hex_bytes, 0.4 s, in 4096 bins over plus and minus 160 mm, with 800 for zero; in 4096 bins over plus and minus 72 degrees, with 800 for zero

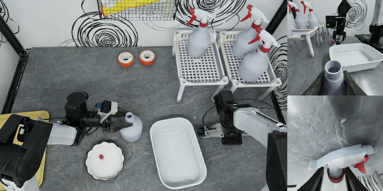R 340 823 296, 37 93 6, 7 -9 99, 42. L -47 720 318, 100 8 3, 3 0 -100, 36. Camera 845, 0 87 50, 100 0 0

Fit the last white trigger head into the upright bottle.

7FA7FE7F87FF80A7FE9BC800800800800800800ABB
